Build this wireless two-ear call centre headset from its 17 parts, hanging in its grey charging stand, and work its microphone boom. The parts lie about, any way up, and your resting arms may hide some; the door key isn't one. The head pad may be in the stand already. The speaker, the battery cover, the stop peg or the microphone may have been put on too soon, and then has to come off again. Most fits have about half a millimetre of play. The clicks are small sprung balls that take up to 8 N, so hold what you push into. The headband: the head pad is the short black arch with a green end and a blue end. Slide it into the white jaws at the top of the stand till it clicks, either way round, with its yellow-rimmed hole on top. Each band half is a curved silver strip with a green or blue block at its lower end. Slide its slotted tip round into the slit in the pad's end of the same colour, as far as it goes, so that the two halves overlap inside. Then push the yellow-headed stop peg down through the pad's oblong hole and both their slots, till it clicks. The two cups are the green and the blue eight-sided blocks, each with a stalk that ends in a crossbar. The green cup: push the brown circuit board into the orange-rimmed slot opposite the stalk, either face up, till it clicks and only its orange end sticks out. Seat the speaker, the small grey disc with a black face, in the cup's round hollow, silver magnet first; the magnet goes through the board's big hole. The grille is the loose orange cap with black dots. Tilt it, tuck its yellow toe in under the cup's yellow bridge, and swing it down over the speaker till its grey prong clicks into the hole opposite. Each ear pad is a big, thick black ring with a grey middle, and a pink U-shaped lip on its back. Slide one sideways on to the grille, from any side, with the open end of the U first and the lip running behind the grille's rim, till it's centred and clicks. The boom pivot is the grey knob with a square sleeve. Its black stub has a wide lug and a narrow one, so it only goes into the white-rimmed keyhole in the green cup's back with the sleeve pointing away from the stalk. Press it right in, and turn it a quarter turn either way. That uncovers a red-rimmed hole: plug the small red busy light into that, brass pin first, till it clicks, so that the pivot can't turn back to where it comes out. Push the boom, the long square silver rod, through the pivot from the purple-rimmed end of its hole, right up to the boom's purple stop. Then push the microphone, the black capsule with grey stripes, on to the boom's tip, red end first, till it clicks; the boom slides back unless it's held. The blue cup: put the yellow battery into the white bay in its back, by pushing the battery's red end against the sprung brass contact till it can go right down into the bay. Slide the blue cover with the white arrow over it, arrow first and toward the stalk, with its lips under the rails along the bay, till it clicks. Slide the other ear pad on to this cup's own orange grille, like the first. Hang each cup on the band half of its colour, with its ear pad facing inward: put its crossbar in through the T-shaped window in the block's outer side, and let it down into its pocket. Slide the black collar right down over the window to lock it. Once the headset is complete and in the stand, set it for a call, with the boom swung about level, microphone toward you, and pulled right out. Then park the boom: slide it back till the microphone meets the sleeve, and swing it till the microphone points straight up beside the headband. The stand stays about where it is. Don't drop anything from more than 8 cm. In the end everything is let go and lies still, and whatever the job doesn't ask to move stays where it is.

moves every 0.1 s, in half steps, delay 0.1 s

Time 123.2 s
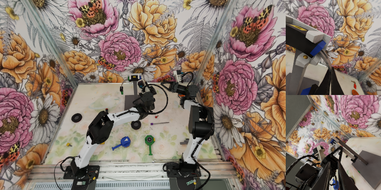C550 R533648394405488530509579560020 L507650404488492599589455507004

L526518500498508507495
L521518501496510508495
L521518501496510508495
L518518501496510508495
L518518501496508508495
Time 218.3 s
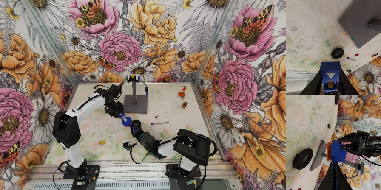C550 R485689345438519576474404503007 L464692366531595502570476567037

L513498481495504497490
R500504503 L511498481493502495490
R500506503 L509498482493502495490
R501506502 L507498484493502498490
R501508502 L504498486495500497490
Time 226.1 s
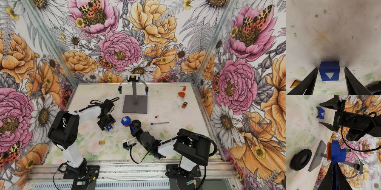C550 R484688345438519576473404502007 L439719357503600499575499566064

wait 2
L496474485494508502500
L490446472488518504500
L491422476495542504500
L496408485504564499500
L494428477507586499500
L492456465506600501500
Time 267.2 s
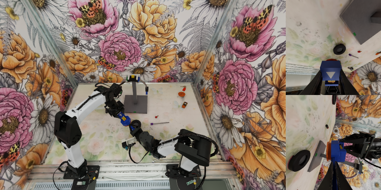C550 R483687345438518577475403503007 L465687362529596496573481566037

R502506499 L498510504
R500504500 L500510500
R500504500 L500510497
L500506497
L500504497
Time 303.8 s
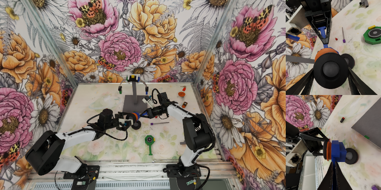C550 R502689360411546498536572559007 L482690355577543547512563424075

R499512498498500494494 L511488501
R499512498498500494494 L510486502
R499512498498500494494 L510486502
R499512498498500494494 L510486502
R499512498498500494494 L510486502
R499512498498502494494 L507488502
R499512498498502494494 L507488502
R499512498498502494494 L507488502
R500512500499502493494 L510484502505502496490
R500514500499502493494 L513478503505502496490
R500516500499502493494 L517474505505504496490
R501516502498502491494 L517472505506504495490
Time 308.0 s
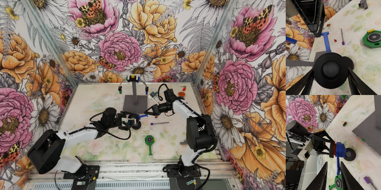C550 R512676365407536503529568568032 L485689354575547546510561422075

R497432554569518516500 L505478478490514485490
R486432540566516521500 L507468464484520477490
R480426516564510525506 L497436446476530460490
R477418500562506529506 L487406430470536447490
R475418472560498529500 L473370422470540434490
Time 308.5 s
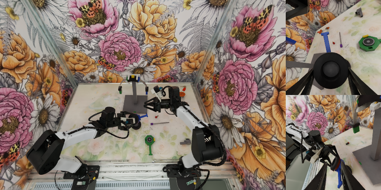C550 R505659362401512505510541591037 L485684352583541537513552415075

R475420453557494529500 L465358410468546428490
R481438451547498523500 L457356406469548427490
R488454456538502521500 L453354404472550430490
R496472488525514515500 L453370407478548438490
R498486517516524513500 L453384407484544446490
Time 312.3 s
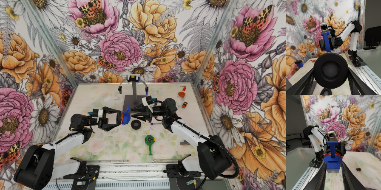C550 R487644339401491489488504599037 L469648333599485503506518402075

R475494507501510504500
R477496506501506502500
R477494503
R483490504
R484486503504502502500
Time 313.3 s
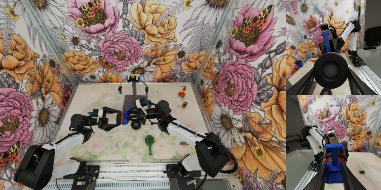C550 R481645338401491490489507599037 L469648333599485503506517402075

R494482502505502503500
R494482502505502503500
R494482502505502503500
R495484504
R498490504
R500498503
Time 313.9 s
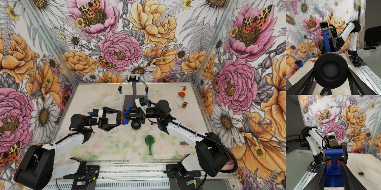C550 R481643338401490490490504599037 L469648333599485503506517402075

hold
R500502500499500498463
R500500500499500498463
R500502500499500498485
R500500500500500500489
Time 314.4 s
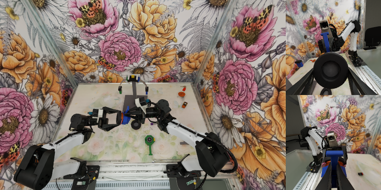C550 R480643339401490490490504599012 L469648334599485503506517402075

R500500500500500500489
R500500500500500500489
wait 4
L498502504500498500490
L498504510499496498490
L496504508497496500517
L498504507497498500517
L498502504497498500516
R500494497 L498504504
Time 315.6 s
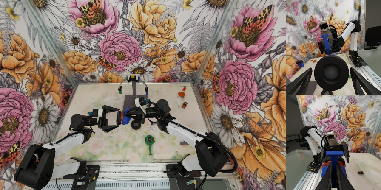C550 R480644339401491491490506599012 L469648334599484504507519402091

R526510494505494496490 L498506504
R548528492505488491490 L500508503494500502500
R577552512508492481490 L498496494500502500500
R597566534510500474490 L496484483506506495500
R602568543511502473490 L474488516517484489500
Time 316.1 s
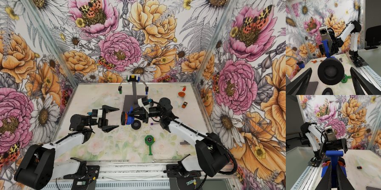C550 R489650344400499492492505600012 L469646333599483503507522403091

R599568543511500473490 L453498553526464484500
R592552544512498477490 L485536599526438487500
R588550545509496480490 L527564622527424489500
R580552551502494483490 L568586622528418509500
R574550556496492485490 L577606630524410527500
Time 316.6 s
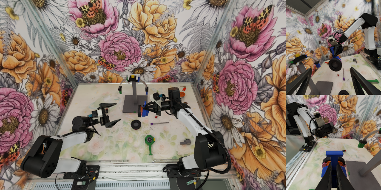C550 R508660362402519502502496600012 L472652346592473527536536414091

R567546570494492492490 L575606627526410548500
R562542576492494499490 L572604627529412567500
R550546581490496503490 L567596618530420581500
R540544588489500509490 L564596605527428591500
R529546603490504513490 L560590593526440595500
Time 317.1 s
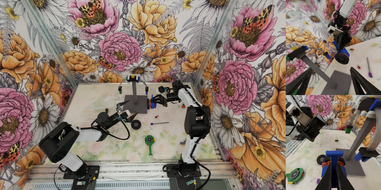C550 R520672386404527502500495600012 L491665365577489563553566447091

R522546613488510517490 L560584583522450598500
R500534592488510517490 L552570571518462586500
R479518569489508519490 L548560556513472577500
R463496527488502517490 L540548540507482556500
R453490499488496517490 L537536527504490540500
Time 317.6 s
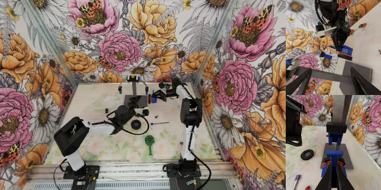C550 R522682405404526508507494600012 L504671378560508579527591470091

R461492480484494515490 L523532512500496526500
R476488480486494514490 L512530506497498518500
R493476485490498513490 L506530501494500512500
R500474487493498513490 L507524499493502508500
R500474487493498513490 L510520500495504507500
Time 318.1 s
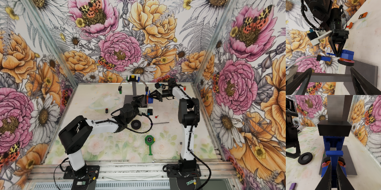C550 R516685404403525506505499600012 L506673380557512582520594472091

R500474484493498513490 L510520500495504504500
R500474484493496513490 L509516498495504504500
R500472487497496513490 L507512497
R501470492500498510490 L506504498
R501474494502498506490 L506500498
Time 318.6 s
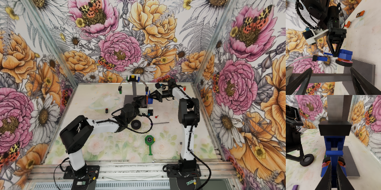C550 R516684402402521504504502600012 L506675380556515581518594470091

R502484496 L503500497
R502496499 L503502497
R501504502
R501504504
R501504504
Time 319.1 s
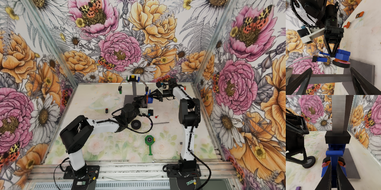C550 R516682401402519503504503600012 L507675380557515581517594470091

R501504504
R501506504
R500508503
R500508503
R500508503
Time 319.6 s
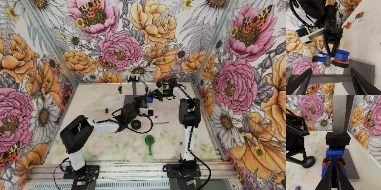C550 R516681402402519503504501600012 L507675380557515581517594470091

R500508503
R500508503
R500508503
R500508503
R500510503
R500512503496502498490
R498514504494502499490
R498516504493502498490
R498518504493502498490
R498520504492502499490
R497518505493502498490
R495516504493502498490
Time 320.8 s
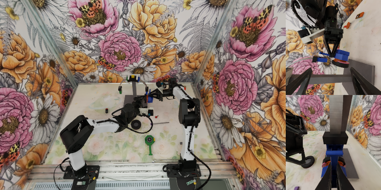C550 R516681403402519504505502600012 L507675380557515581518594470091

R494514502493502498490
R493512501
R493512498
R492514496
R493514495
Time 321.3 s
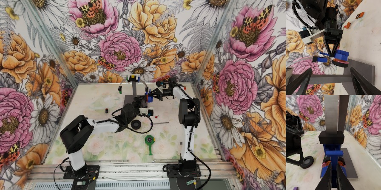C550 R516681404402520505506502600012 L507675380557515581518594470091

R494514492
R494512492
R494512492
R494510492
R494508492
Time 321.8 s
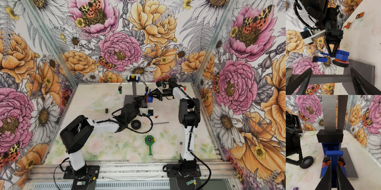C550 R516683404402520505506504600012 L507675380557515581518594470091

R494506492
R493500495
R497496497
R499492498
R502492499
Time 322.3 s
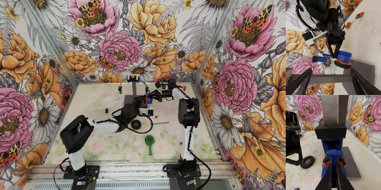C550 R515684403402521505506506600012 L507675380557515581518594470091

R502492499
R502492499
R502492499
R502492499
R502492499
R500492500
R500494500
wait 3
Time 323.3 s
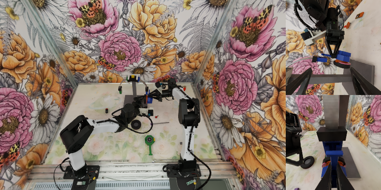C550 R515684403402520505506505600012 L507675380557515581518594470091

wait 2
R497498500500498500490
R497496500
R496494501
R493492503504498502490
R493490503506498501490
R491490505506496501490
R490490503506496501490
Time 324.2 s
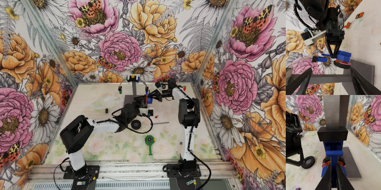C550 R515683402402521504506506600012 L507675380557515581518594470091

R491490505506498501490
R493498503
R494500502
R496500501
R496500501
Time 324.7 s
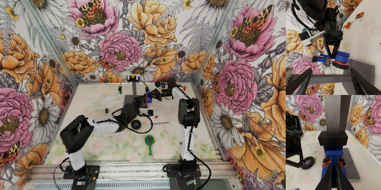C550 R514682403402520504505504600012 L507675380557515581518594470091

hold
hold
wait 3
R499502498
R497502500
R496502498498498501490
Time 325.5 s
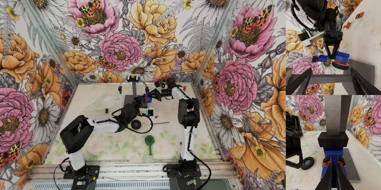C550 R514682403402520504505503600012 L507675380557515581518594470091

R495502497
R495502497
R495502497
R495502497
R493502495
R493502495497498500490
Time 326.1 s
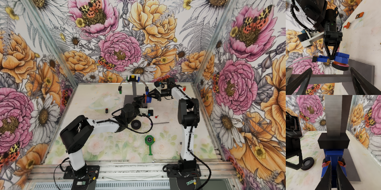C550 R513682403402520504504504600012 L507675380557515581518594470091

R493502495
R493502495
R493502495
R495502497
R497502497
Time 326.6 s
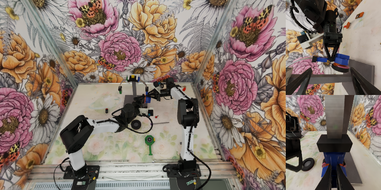C550 R511682402402520503503504600012 L507675380557515581518594470091

hold
hold
hold
R500504497500500497490
R502504499501500494490
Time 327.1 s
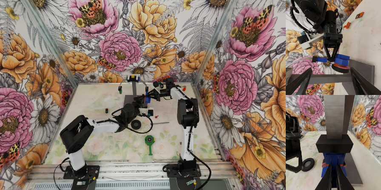C550 R511682402402520503503504600012 L507675380557515581518594470091

R502504499499502493490
R500502500501502492490
R500502503502502490490
R500502503502502493490
R500502503504502492490
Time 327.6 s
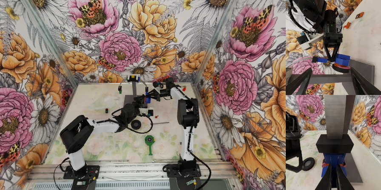C550 R511682402403522503504505600012 L507675380557515581518594470091

R500500503504502492490
R500502503502502493490
R497500503502500493490
R495500504503500495490
R494500502
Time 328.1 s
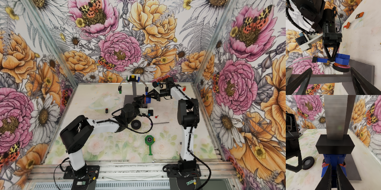C550 R511682402404527504505504600012 L507675380557515581518594470091

R496502501
R497498503502500499490
R496496501
R497496500
R496494501
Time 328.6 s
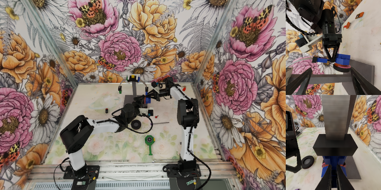C550 R511683402404529505506504600012 L507675380557515581518594470091

R496492501
R496492501
R497492500
R497492500
R497492500
R497492500
R497492500
R497494500
R497494500
R497496500
R497496500
R497496500
R497498500
R499498498
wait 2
R497500500
R498500501503498503490
R498502501
R498504501501500504490
R498506501
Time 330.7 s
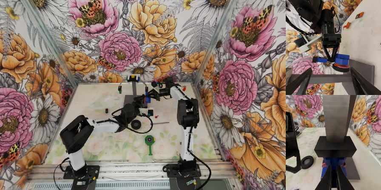C550 R511682403404528505506502600012 L507675380557515581518594470091

R497510500501500504490
R499512498
R499514498
R500518497
R499520496498500501490
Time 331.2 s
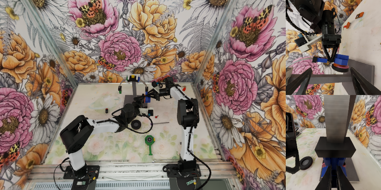C550 R511682403404526505506501600012 L507675380557515581518594470091

R501520494
R501520494
R502520496
R502520496
R502520496
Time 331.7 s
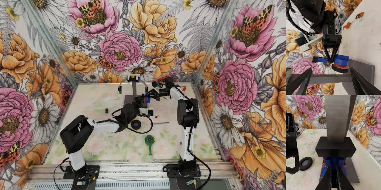C550 R510682403403524505505500600012 L507675380557515581518594470091

R502520496
R502520496
R502520496496502495490
R503518497496502495490
R503518497496502495490
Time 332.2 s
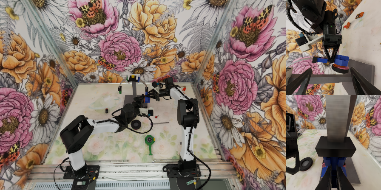C550 R510682403403523504505501600012 L507675380557515581518594470091

R502518499496502495490
R502518499496502495490
R503518500
R503516500
R503516500
R501518502496502495490
R503518503498504494490
R503518503497504493490
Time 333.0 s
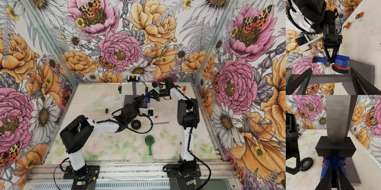C550 R510682402403523504505501600012 L507675380557515581518594470091

R501518504497504493490
R502518506497504493490
R502518506495504491490
R502518506495504491490
R502518506495504491490
R502516506497504493490
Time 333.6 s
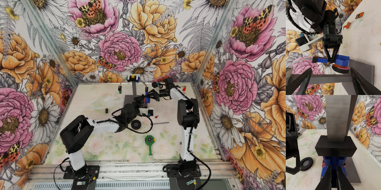C550 R511683402404526506506501600012 L507675380557515581518594470091

R499508506
R498502504
R498502504
R498502504
R498502504
R498502504
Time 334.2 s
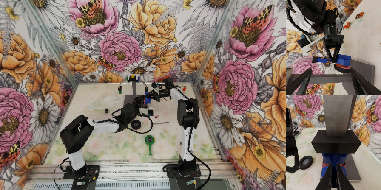C550 R511684402404527506507502600012 L507675380557515581518594470091

R498502504
R498502504
R498502504
R498502504
hold
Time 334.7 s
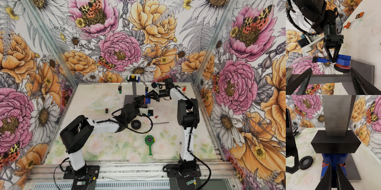C550 R511684403404527506507502600012 L507675380557515581518594470091

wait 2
R508478504505500506490
R519454505510498512490
R517458505510498512522
R515462503509498511522
R513468503508498509518
R513480500504500505500
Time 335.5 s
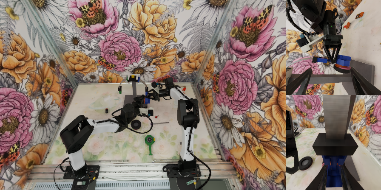C550 R511683403404526506506501600032 L507675380557515581518594470091

R533488481493498501500
R552494463483498495500
R568468466479500486500
R574444474475504479500
R549410504493506475500
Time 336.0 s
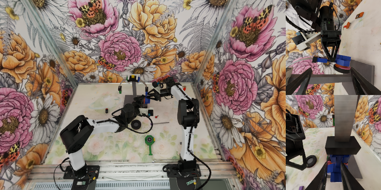C550 R515678401405531503505506600032 L507675380557515581518594470091

R519392518505506475500
R498432507505504483527
R490480490494500489527
R494522479482500494514
R500518484485502497500
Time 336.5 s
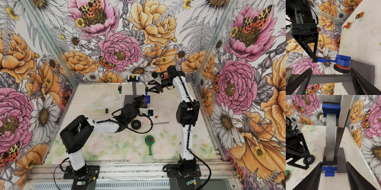C550 R513664404409541506505498600059 L507675380557515581518594470091

R502514490489502499500
R502510493492502499500
R501502494
R503502495
R510500497
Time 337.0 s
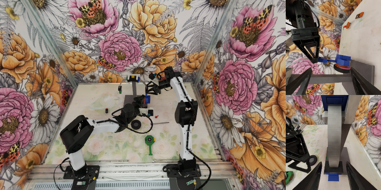C550 R510667403409542503504503600059 L507675380557515581518594470091

R514494499
R517488499
R519488498
R517488496
R517488496
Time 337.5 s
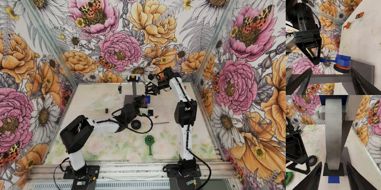C550 R510669403410543503505504600059 L507675380557515581518594470091

R517488496
R512482496
R510482497
R507480497507500502500
R503482495
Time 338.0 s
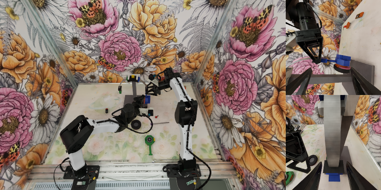C550 R511668403410543504506504600059 L507675380557515581518594470091

R500490497
hold
hold
hold
hold
